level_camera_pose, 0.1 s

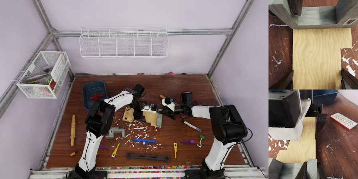R 167 814 482, -89 42 18, 20 0 98, 14. L 70 853 471, 49 86 -11, -22 1 -97, 77. Camera 886, 0 78 63, 100 0 0
R542704371411542518520500598014 L517713368549586489478501403077

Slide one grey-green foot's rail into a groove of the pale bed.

R542704371411542518520501598027 L518713368549586490479500402063
